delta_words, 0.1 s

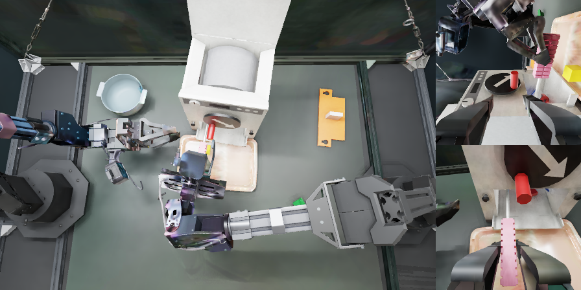R -52 620 108, 15 61 78, 98 0 -19, 18. L -113 562 155, 100 0 2, 0 100 1, 39. Camera 703, -1 98 22, 100 1 0

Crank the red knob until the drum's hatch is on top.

R right 1 up 1 away 3 tipaway 0 close 18 L right 0 tipaway 0 open 1
